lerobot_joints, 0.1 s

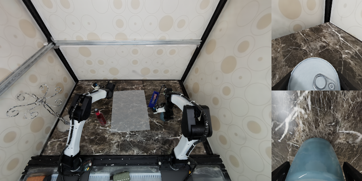R joints 0 104 69 -56 0 -90, 316 -302 50, -2 0 -100, 100 1 -2, 94. L joints -19 139 101 -30 -66 -62, 524 296 66, 42 82 -38, 87 -48 -7, 74. Camera -58 -57 797, 64 -1 -77, -1 -100 1
{"right_j1.pos": 0.3, "right_j2.pos": 104.2, "right_j3.pos": 69.4, "right_j4.pos": -56.2, "right_j5.pos": 0.4, "right_j6.pos": -90.5, "right_grip.pos": 99, "left_j1.pos": -19.1, "left_j2.pos": 139.1, "left_j3.pos": 100.9, "left_j4.pos": -30.2, "left_j5.pos": -66.1, "left_j6.pos": -62.0, "left_grip.pos": 78}

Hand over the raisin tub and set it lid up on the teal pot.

{"right_j1.pos": 0.3, "right_j2.pos": 101.4, "right_j3.pos": 72.0, "right_j4.pos": -60.9, "right_j5.pos": 0.4, "right_j6.pos": -90.5, "right_grip.pos": 100, "left_j1.pos": -21.1, "left_j2.pos": 127.5, "left_j3.pos": 93.5, "left_j4.pos": -24.9, "left_j5.pos": -60.3, "left_j6.pos": -51.4, "left_grip.pos": 67}
